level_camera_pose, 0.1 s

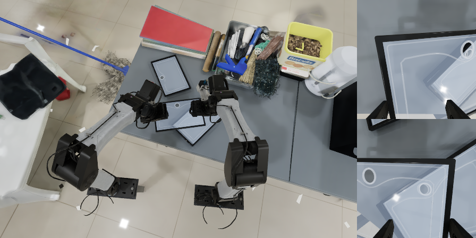R 95 815 341, -35 91 20, 93 32 17, 65. L -73 810 314, 31 93 18, 94 -33 9, 67. Camera 902, 1 94 35, 100 -1 0
R524704335465591520593532517065 L482703328531593518594467509067

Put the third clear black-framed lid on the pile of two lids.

R526701334451587505579541545066 L494697330531588535585458530066
